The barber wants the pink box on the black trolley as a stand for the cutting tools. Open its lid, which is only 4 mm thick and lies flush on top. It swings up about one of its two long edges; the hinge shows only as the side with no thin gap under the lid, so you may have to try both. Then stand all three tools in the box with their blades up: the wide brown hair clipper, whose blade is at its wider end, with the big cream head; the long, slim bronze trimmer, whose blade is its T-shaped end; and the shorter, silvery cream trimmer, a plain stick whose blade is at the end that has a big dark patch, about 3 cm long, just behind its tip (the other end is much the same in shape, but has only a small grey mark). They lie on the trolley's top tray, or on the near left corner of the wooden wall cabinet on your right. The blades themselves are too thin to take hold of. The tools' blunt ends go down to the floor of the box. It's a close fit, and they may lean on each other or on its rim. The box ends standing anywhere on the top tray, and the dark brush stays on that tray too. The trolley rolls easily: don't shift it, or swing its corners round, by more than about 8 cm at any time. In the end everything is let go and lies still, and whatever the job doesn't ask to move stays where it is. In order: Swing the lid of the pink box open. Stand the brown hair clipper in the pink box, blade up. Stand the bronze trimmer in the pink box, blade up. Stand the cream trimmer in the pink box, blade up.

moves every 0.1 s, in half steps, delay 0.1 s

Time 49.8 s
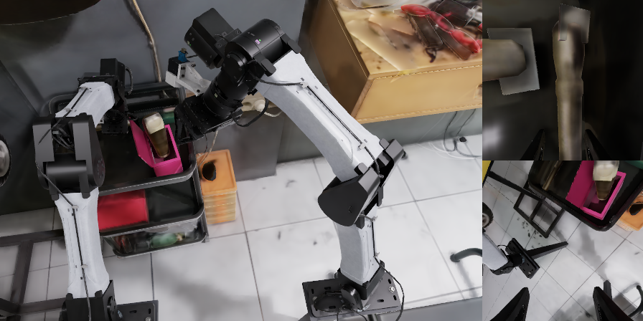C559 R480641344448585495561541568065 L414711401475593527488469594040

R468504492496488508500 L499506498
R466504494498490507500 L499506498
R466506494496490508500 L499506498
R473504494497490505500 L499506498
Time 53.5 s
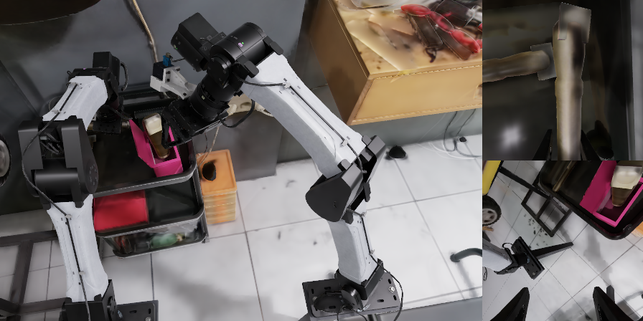C559 R474643344446583489555545571065 L416700391477595522501477597025

L481358538550520511490
L481350542557526512490
L482352516556536517490
L482334491559544518490
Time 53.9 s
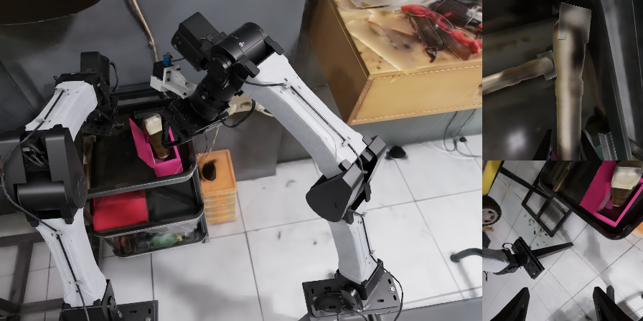C559 R474642343445583489555545571065 L414692386478593531513472595025

L480332517561534518490
L486350545558522514490
L492362539558528514490
L496366512556536517490
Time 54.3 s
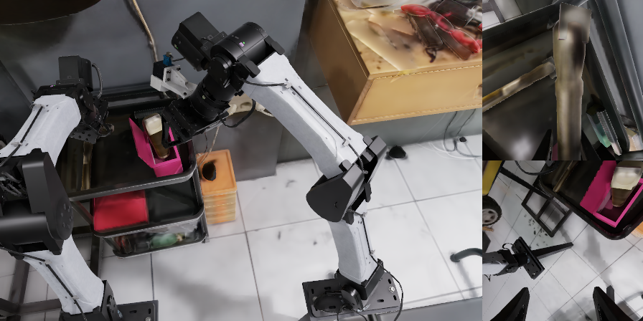C559 R474642343445583489554545571065 L413682380480588543528463589025

L497346491563544519490
L494338513565534518490
L494352538561524518490
L498362532559528518490
